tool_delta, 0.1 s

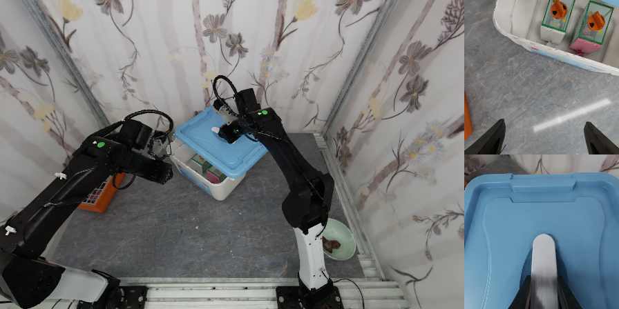R -30 546 557, -54 69 47, 66 1 75, 26. L -239 566 389, 16 90 41, 93 0 -36, 82. Camera 803, 0 77 63, 100 -1 0

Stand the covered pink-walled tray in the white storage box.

R507477521502499498474 L489495496502497498501
